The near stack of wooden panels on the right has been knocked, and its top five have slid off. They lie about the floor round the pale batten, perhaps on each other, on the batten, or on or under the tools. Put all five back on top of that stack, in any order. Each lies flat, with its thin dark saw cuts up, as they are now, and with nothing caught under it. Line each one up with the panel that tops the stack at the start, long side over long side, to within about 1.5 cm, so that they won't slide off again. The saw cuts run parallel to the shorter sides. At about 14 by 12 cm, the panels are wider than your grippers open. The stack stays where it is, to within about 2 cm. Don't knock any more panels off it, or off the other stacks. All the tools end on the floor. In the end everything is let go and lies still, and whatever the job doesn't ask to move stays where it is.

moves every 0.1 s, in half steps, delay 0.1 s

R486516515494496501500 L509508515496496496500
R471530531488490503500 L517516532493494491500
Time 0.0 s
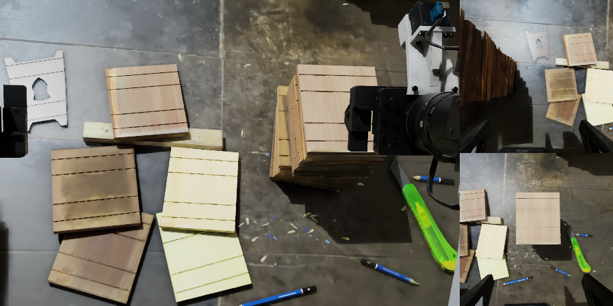C566 R566639321499588547600500502095 L452640316496589546600502506095

R455546546480486504481 L525532549491490485491
R444550553477484506481 L532540560492488481491
R442540553479484506490 L534542562494486477494
R441532548485486507476 L532548561494484477487
R437530544487486507476 L532558561492484475488
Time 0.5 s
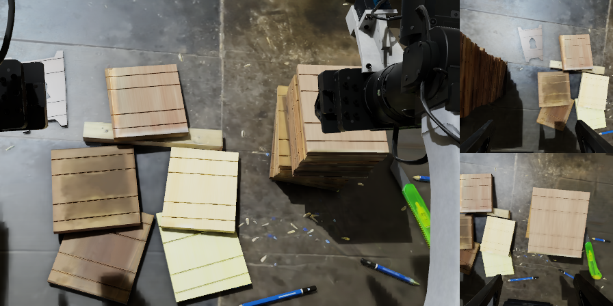C566 R556650331492595531599504514066 L458648326501592540599494511081

R432536539485486509487 L532564560490484475494
R449520531491490507500 L524544543494486481500
R447522531491492509476 L524544543496488480488
R443524530491492509476 L524548545496486478488
R428534537489490511487 L525564551494486475493
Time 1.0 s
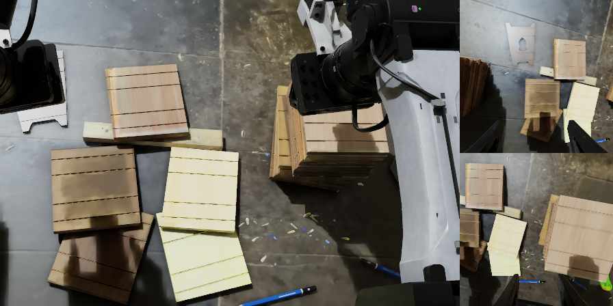C566 R546657337487597521597508521030 L462658335508593537597484519064

R443526528491492509500 L520552540494488481500
R445530529493494511479 L522554540494490479488
R442530532493494513479 L524552543496488476488
R428538539492494515490 L527566549497488474493
R441530530493494513500 L520554536496490480500
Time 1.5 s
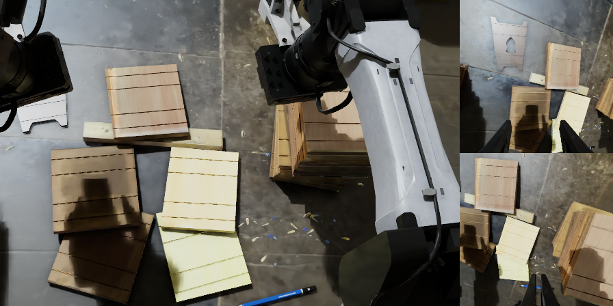C566 R536666342482598513595514526006 L466670343517593534593474527052

R443534528493496513495 L524554537496490476500
R444534533494498516495 L526554541501490472500
R434544542494498518500 L527568547499490470500
R444534533495498514500 L521556534498492476500
R448540533494502516500 L524552537501494474500
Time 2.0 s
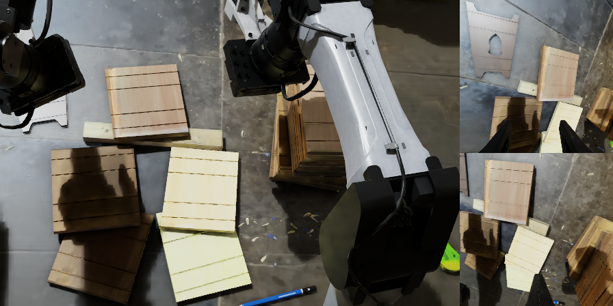C566 R528674347476597507594521527000 L469681348526591533587464532052

R450540539494504518500 L528548537505496468500
R445552547494506520500 L532560543506496464500
R454542536494504516500 L523550530503498472500
R458546534494504516500 L527540529507500473500
R464548539494506518500 L529530531513504469500
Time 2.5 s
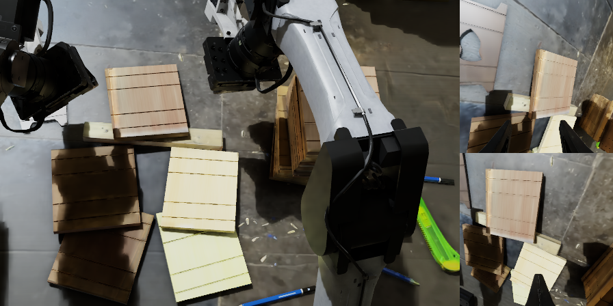C566 R521686354470595502593529523000 L473693354539585535580450534052

R461560548494510518500 L533536533516506465500
R469572547492510517500 L533540529517508468500
R476566540494510516500 L532530523519510470500
R482550534497510514500 L532514521521512474500
R485536531499508512500 L528504523521510476500
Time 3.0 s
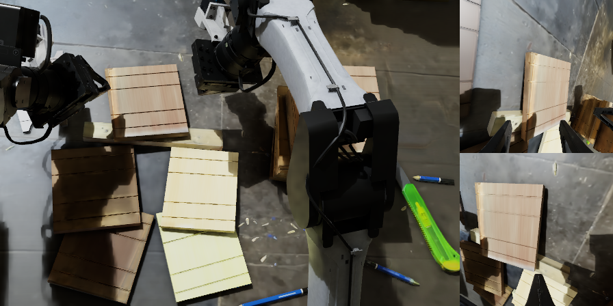C566 R517698360464593499592536518000 L478700357552576539572437528052

R490522521499506510500 L518500518516508481500
R494524518497506508500 L515508512512508485500
R495522514497504506500 L513512507509508489500
R497526512495504506500 L512518505507508489500
R497528508495504506500 L510520501507506491500
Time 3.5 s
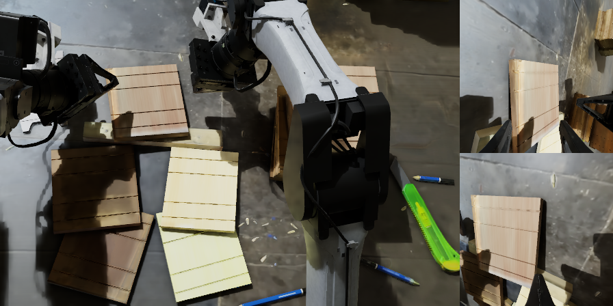C566 R516702363461592501591538516000 L481701360559568544568429519052

R497526508495504506500 L510518499507506491500
R497524508497504506500 L510516501507506493500
R498528504495504506500 L510514503507508491500
R498528500494504503500 L510514501507508493500
R500526498492502503500 L508512499505506494500
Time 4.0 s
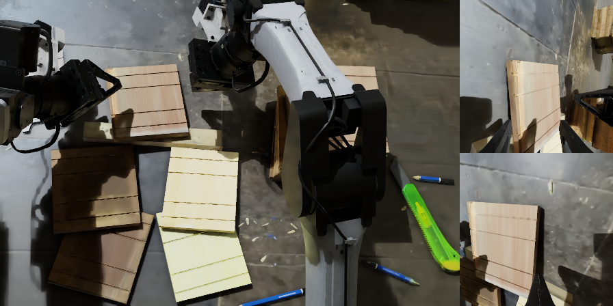C566 R515705365460592502591539515000 L482704360562564545566426514052

R500520496492502503500 L504508496502504496500
R500516496494502503500 L504504498502504496500
R500512496494502503500 L504506496500504496500
R500510496496502504500 L502506496
R500510496496502504500 L502508496
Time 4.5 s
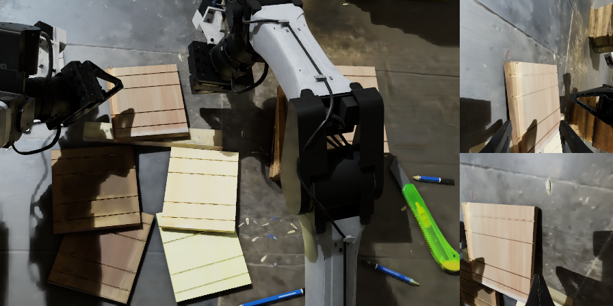C566 R516707365460592501591539514000 L483704360564562545565425512052

R500508496 L500506496
R498506496 L500504498
R498506496
R498504498
hold
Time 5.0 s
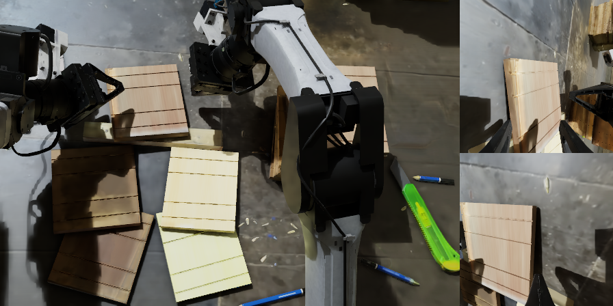C566 R516708364459591500590541513000 L483705360565562544564424512052

hold
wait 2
R500516502 L496512502
R498530502 L496524502
R498536502 L496528502
R498534502 L498528498
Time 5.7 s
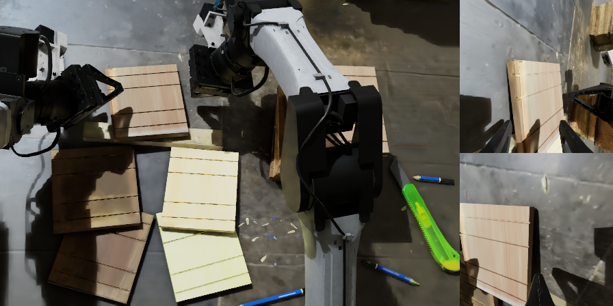C566 R516710364459591500590541513000 L482707360564562544564424512052

R498526504 L502522500
R495518506 L502514502
R494512503 L504516502
R492508503 L504522496
R492506501 L503524494
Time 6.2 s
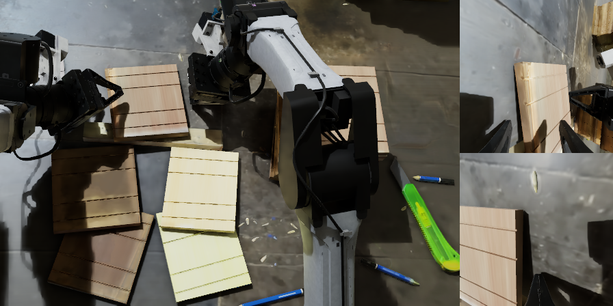C566 R516715364459591500590541512000 L482710361565561546564424511052

R490506501 L503528490
R486506499 L505530488494500501500
R486506497 L505526486492500501500
R488504495 L503522486492500501500
R490504495 L503522486490500501500
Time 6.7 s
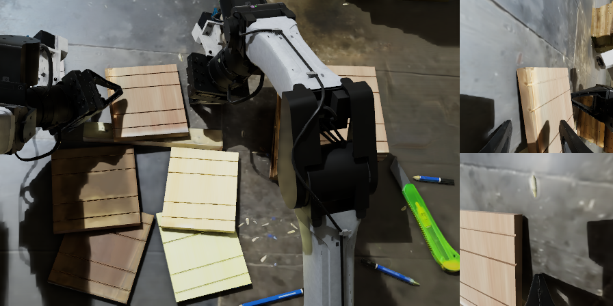C566 R515716365459591501590541512000 L482711362565560547564424509052

R492502495 L503522486490500501500
R492502497 L501522486492500501500
R492500497 L501522486490500501500
R492500497 L501522486490500503500
R492500497 L501520486490498503500
R492500497 L501520486490498503500
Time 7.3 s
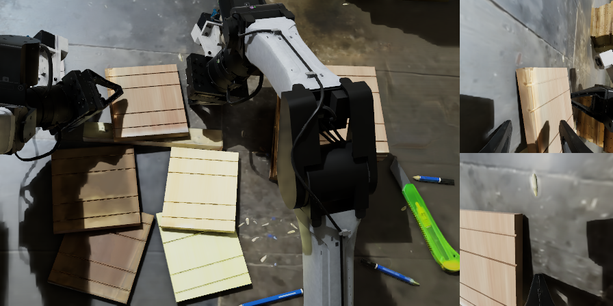C566 R515716365459591501590541512000 L482711362565559547564423509052

R494500497 L501520486490498503500
L501520486490498503500
R510502503 L501520486490498503500
R510502503 L501520486490498503500
R510500503 L501520486490498503500
R506500503 L501520486490498503500
R506500503 L501520486490500503500
R504500500 L501520486490498503500
R504500500 L501520486490498503500
R504500500 L501520486492498503500
R504500500 L501520486490498503500
R504500500 L501520486490500503500
R504500500 L501520486490498503500
R504500500 L501520486492498503500
R498502500 L503520486492498503500
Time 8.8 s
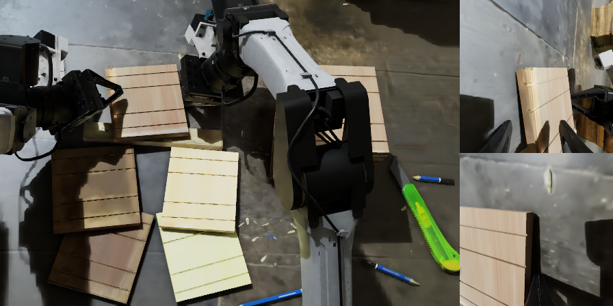C566 R513716364458591500590541513000 L482711362565559547564423509052

R494502499 L505520486492498503500
R496510498498500498500 L509520487490498503500
R499516494 L513522487490498503500
R498514496 L519522490490500503500
R499516494 L523522488490500501500
R495514493 L527522489490500501500
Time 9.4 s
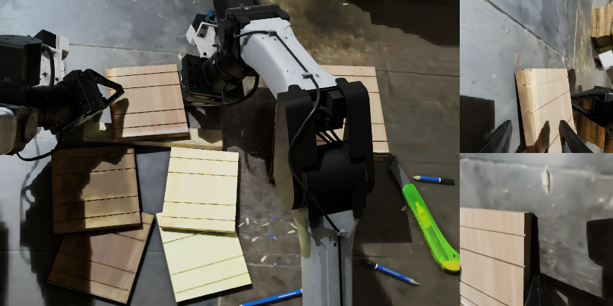C566 R513716364458591500590542512000 L483711363565559548564424508052

R493514493 L531524487488500501500
R493512493 L530524485488500501500
R493512493 L528520483486502501500
R495512493 L526518479486502499500
R494514495 L526518477484502498500
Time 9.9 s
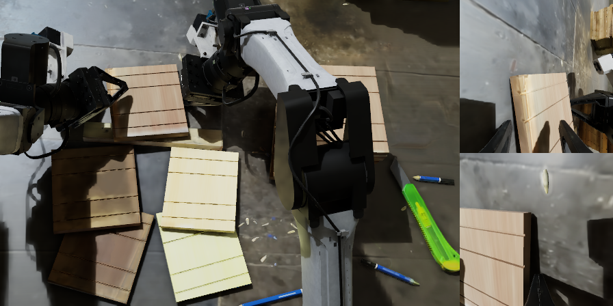C566 R513716364458591500590542511000 L484711364563559550565425508051

R494514495 L524518476484504498500
R494512495 L525518474484504496500
R494512495 L525518474484504496500
R494512495 L525518474486504497500
R494512495 L525518474484504496500
R494512495 L525518474484504496500
R494512495 L525518474486504497500
R494508497 L526494484491504493500
R494504499500496500500 L527468495497504488500
R496504500 L526454501502504482500
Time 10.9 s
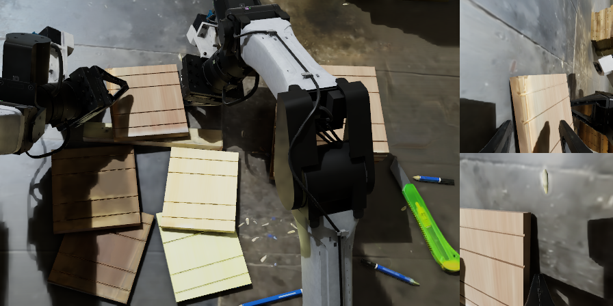C566 R513716364458591500590542511000 L484711365562560550565425509051

R498506500500498498500 L526442505504504478500
R498506500 L528432503505504474500
R500508500 L528426503507506471500
R502508500500498496500 L530420501507506471500
R502508500 L528414503511506473500
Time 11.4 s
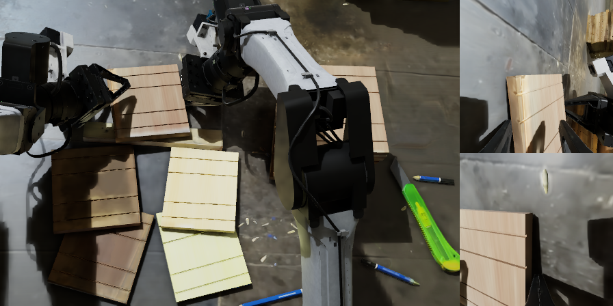C566 R513716364458591500590542511000 L485710364566557549560421512051

R502506500 L530406505513506473500
R502506500 L536398506517508474500
R500506500 L539396508519508474495
R500506500 L539398510521508476495
R500506500 L539404510522508480500
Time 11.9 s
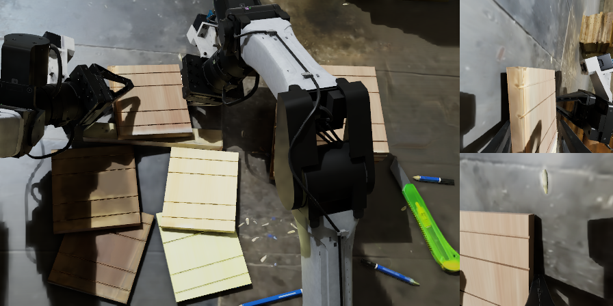C566 R513716364458591500590542511000 L488707363571553547551416517047

R500506500500496498500 L537412510522508484500
R502514496 L533426509519508494489
R503520494499496494500 L531440511518506504489
R503520494497498494500 L521448510515506508482
R505520494496498496500 L511450515517504510487
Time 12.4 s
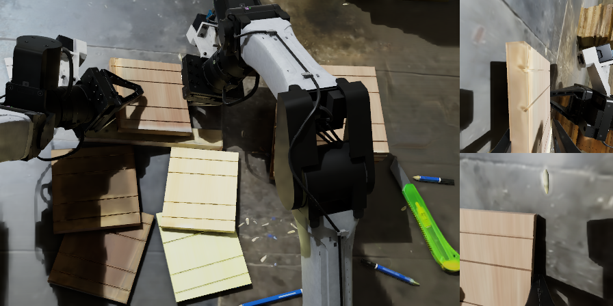C566 R513716364458591500590542512000 L493708360572554543552416519031

R507520495 L502446522519504508493
R505520494 L501440526522502504500
R503520494496498496500 L498446524522502502475
R503520494 L496450522520502502475
R503520494 L489472513516500506483
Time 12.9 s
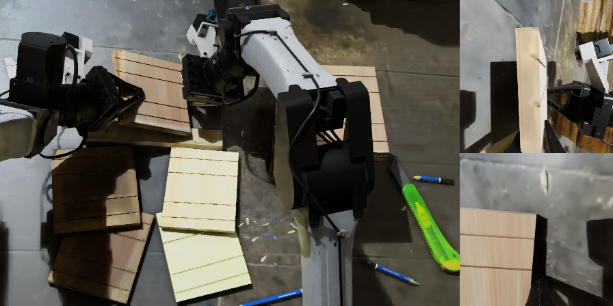C566 R513716364458591500590542512000 L494704361573552544552415513015

R503520494 L480514498501498508489
R503520494 L482510498503498508489
R503520494 L484510498503498508489
R503520494 L484510498501498508490
R503520494 L484510498501500508490
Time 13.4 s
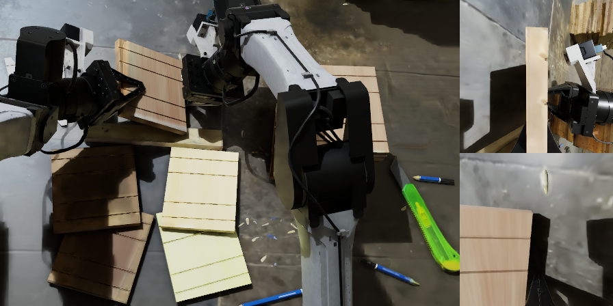C566 R513716364458591500590542512000 L494702362574551545552415511012

R503520494 L484510498501500508490
R503520494 L484508498501500508490
R503520494 L486510499501498508490
R503520492 L486510499499498506490
R503520494 L486510499499496506490
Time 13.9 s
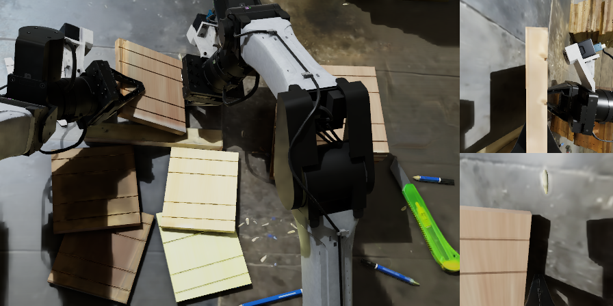C566 R513716364458591500590542512000 L494702362574550545552415509012

R503520494 L488510499499496506490
R503520494 L488510499499496506490
R503520492 L488510499499496506490
R504498496498498498500 L484498498
R508478501500498498500 L480486498500496502490
R512452501 L472458497500496496490
R514424505 L468430495501496490490
R508394505 L474394503507496491490
R502374502506498505500 L484360515517496492490
R501352486506496503500 L493318531531494491490
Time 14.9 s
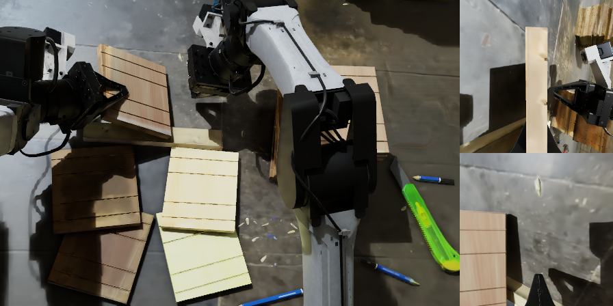C566 R516708366462592500592538512000 L487700359571555543553417518012

R498378480506496505500 L502332538533496491490
R496398483506496505500 L504360539533496489490
R498382480508496505500 L498354540533492489490
R517362472512496499500 L494330542537488490490
R515376475512498501500 L496332542537488488490
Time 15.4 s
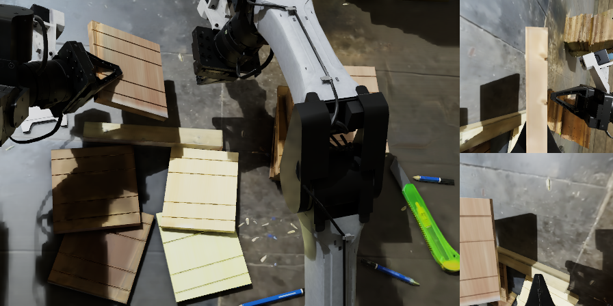C566 R517697364464593499592536513000 L485689361569554548554417515012

R510398479512498503500 L502342540539492488490
R523390474514498499500 L502330540542488486490
R518414480512498501500 L505356535536490485490
R543392468516502498500 L522320540542488480490
R535402475516502500500 L525330535540492480490
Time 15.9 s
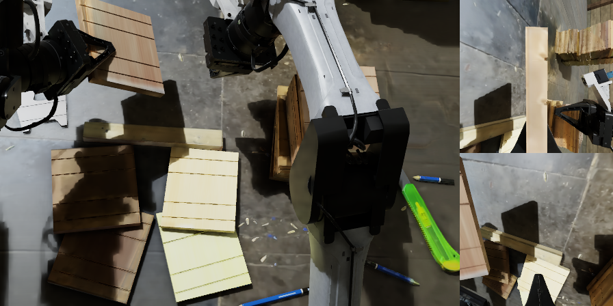C566 R523684360468595501594532514000 L483677364565550558553416513012

R522420480514500501500 L523342532538494482490
R537418468514502499500 L535320532542492478490
R527438471510500501500 L531336529540492478490
R521442474510500501500 L530342525540496480490
R506446484512500503500 L520356520538498482490
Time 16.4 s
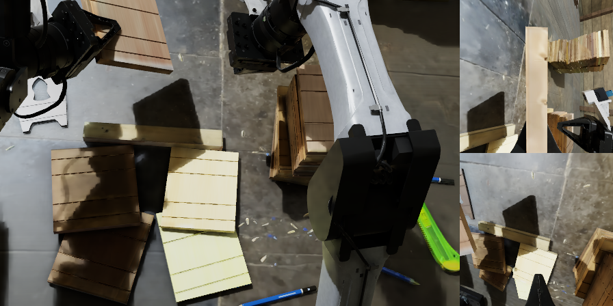C566 R530676357471596506595528513000 L486669367563546563551415511012

R517446474512500501500 L540352520537498476490
R515450473510500503500 L540356518536500478490
R510448481512500505500 L538356518536502478490
R524436478516504504500 L553350517537500474490
R518446478512502503500 L542356518537500476490
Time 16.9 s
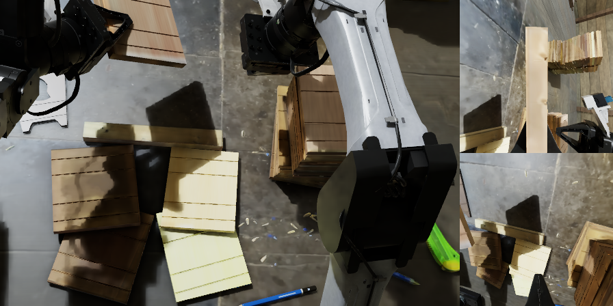C566 R534673355474596508596525512000 L490666368563543564549413510012

R512450481512502503500 L536362518537500476490
R524442476516502502500 L553354517537500474490
R516450478512502501500 L544360519535500473490
R514452481512502503500 L538364518535500475490
R525444474516504502500 L557372512531504473490
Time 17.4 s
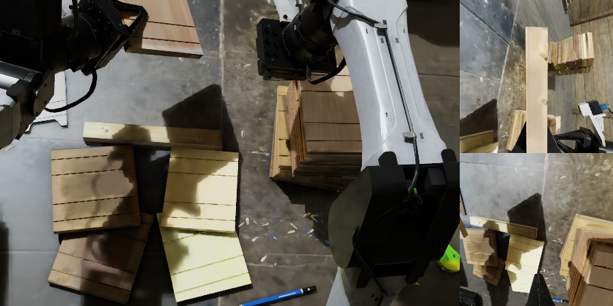C566 R539670352476597511597523510000 L495662368564540566546412508012

R540442458516506500500 L578378508527504471490
R560434446519510496500 L602378504525506466490
R542436464520508498500 L584384506525506468490
R518450480518502502500 L549388511527502473490
R521462474514504499500 L549392509525502470490
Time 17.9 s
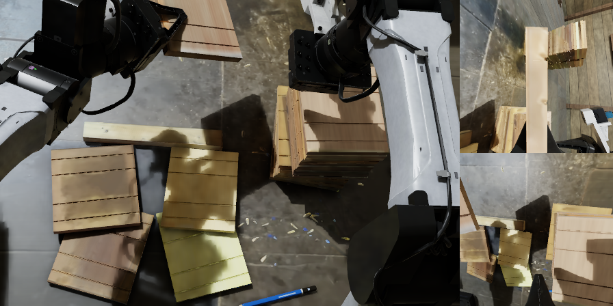C566 R549664345481597517598519504000 L509660366569537563542409507012

R536466457512508497500 L568392507523504468490
R552456441517512496500 L593396499521508466490
R541450456520510498500 L585394496521508470490
R537454455520510496500 L583394492521508468490
R537466451519512496500 L581390490521506468490
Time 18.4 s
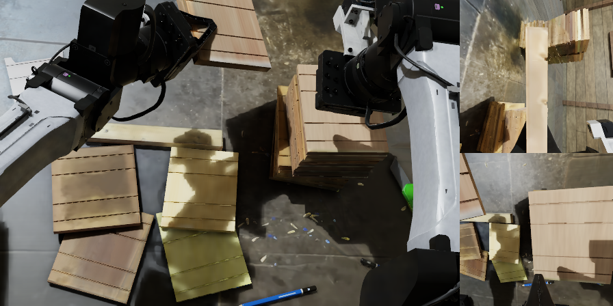C566 R557662337486597520599515497000 L519662364571536560539408508012

R546476438517516494500 L592396487520506466490
R535472455517512496500 L575396491519506468490
R533472455519512494500 L580398486519508468490
R531482453517514494500 L580398484517508468490
R539494434515518493500 L590398481517508468490
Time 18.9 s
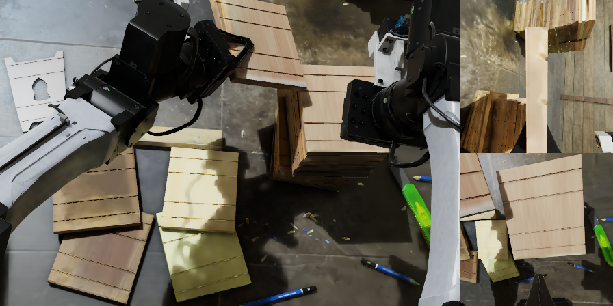C566 R566662325493597524599510487000 L532664359575536556537408509012

R531486453515514493500 L574396485517506468490
R526490456515514493500 L577398478517508468490
R527502454515516493500 L577400476515508467490
R532516437511520493500 L587404471515508467490
R522502456513516493500 L572402481515506467490
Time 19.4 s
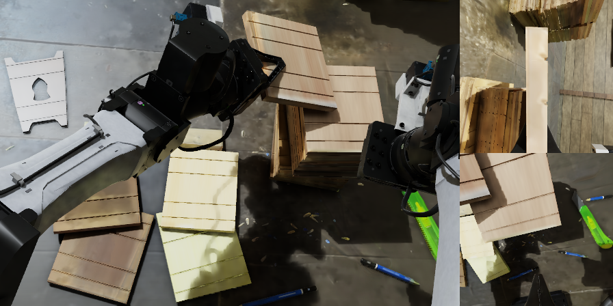C566 R573666312501597524596505474000 L544667352578536552537408510012

R517504470513514493500 L573402477515508467490
R514514477513512493500 L564406478515506469490
R515524473511514495500 L565412476513506469490
R514518477511514495500 L563414476513506471490
R509500493514510497500 L552414483511506471490
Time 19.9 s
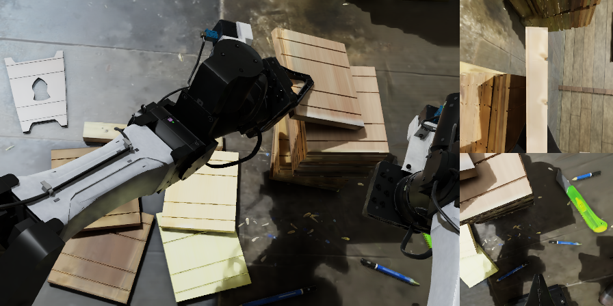C566 R577671305507597523595501467000 L553667347579535550536407508012

R504500500514508497500 L545420488511506473490
R502502504514506499500 L539424490509504473490
R500506502512506499500 L539426490509504473490
R500504504512506499500 L540428486509506473490
R499502506512506499500 L540432486509506475490
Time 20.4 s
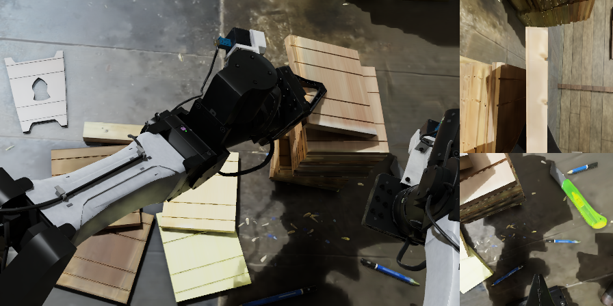C566 R578676303509597522593499464000 L556667345580533549535406507012

R499502506514506499500 L538434486507506475490
R500502504514504499500 L538438484507506475490
R500498504514504499500 L536438485506506477490
R499490508514504499500 L533438487504506476490
R497486510514502499500 L529436489504506476490
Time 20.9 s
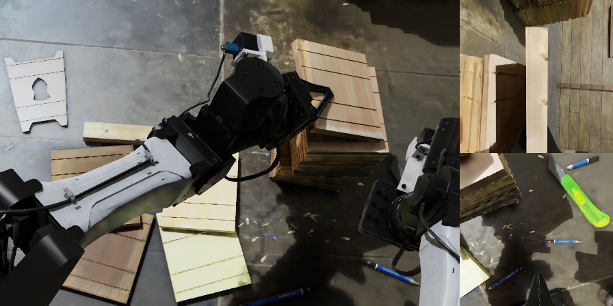C566 R579679302510597522593499463000 L559668344581532549534406505012

R497484510512502499500 L527436491504506476490
R495486508512502499500 L527436491504506476490
R495486508512502501500 L527436491504506476490
R495488506510502501500 L525438492506506479490
R495492506506502503500 L519438496508506481490
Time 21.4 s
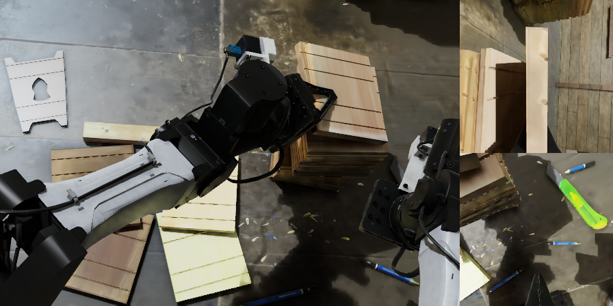C566 R579677303512596525592499462000 L561667342582531547532405507012

R496498504 L512442503510502483490
R496500504 L503454506509500487490
L499470506507500493490
L498482504
L496490502
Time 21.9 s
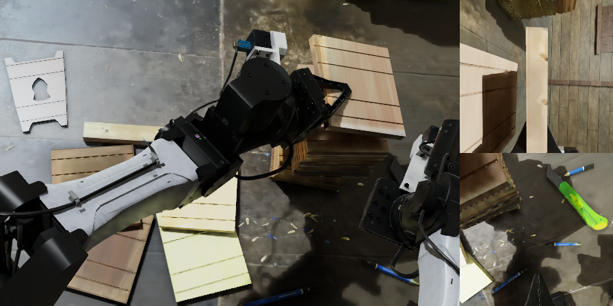C566 R578677303511596526592500461000 L563661342585524547525403504012

L498492500
L498494500
L498494500
L498494500
L498496500
L498496500
L498496500
L498496500
L498496500
L498496500
L498496500
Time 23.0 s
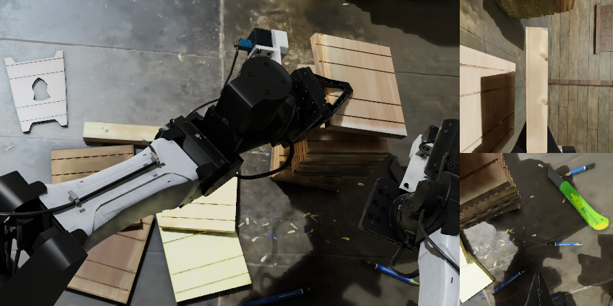C566 R578677303511596526592500461000 L563661342585523547525403503012

L498496500
L498496500
hold
hold
hold
hold
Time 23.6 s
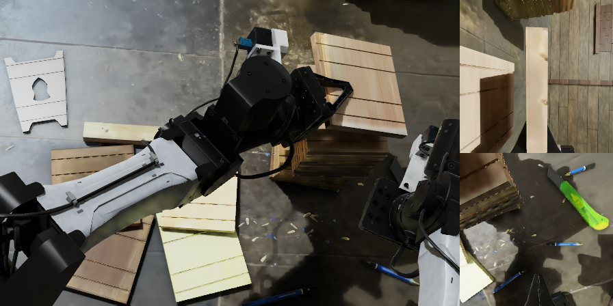C566 R578677303511596526592500461000 L563660342585523547525403503012

hold
L496512496502500498490
L495522491504502496490
L495534493504502496490
L497544494
L498544496
L500548498
L500552498
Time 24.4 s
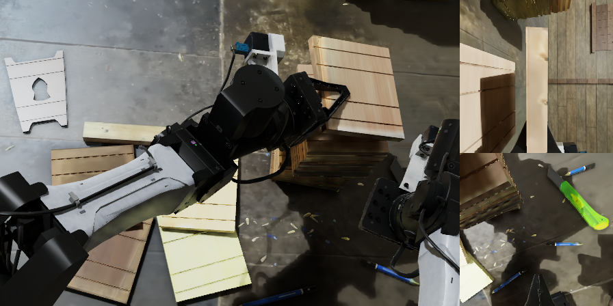C566 R578677303511596526592500461000 L562661341586519547522402500012

L500560498498502500490
L500566498
L500572498
L500576500494502499490
L498576500492502495490
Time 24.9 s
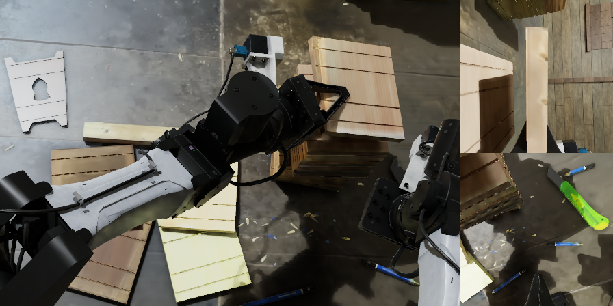C566 R578677303511596526592500461000 L562662341587516547519402497012

L498572500492500497490
L498564500492500499490
L500554500492500501490
L500550502492500501490
L500556500490500503490
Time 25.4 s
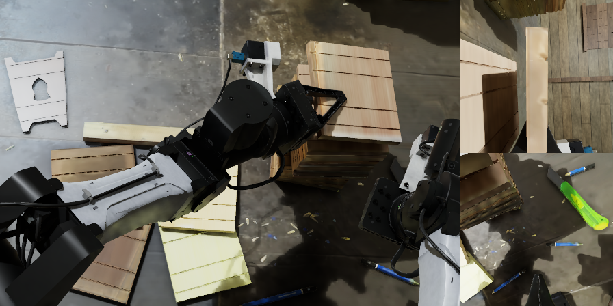C566 R578677303511596526592501461000 L562664341587513547516401496012

L500556500490500503490
L498554500491500505490
L498540500494500503490
L498514500
hold
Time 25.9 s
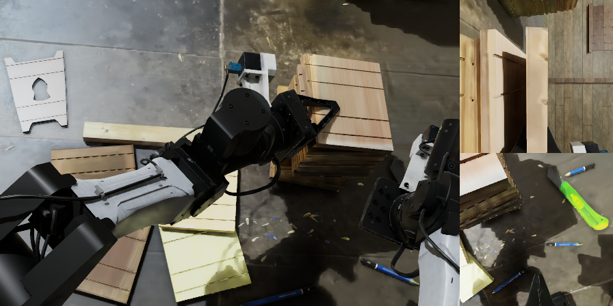C566 R578677303511596526592501461000 L562671341587516546518402500012

L502486500499500508534
L504476500500500516534
L506476501499500530526
L502504496495500548500
L498504496497498554500
